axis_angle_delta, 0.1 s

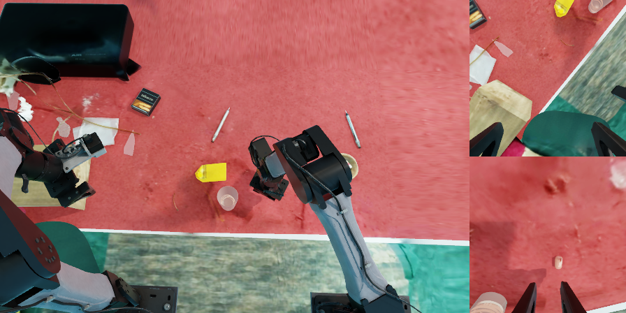R 331 -69 48, 0 1 -100, -43 -90 -1, 27. L 271 384 348, 16 -22 -96, -80 -60 1, 91. Camera 50 21 1105, 35 1 -94, 4 -100 0

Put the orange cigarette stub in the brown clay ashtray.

right position: -0.3 -0.6 -0.1; rotation: -0.80 0.48 -0.35 1.2; gripper: 2.7
left position: 0.0 0.0 0.0; rotation: -0.46 -0.73 -0.51 0.1; gripper: 9.2
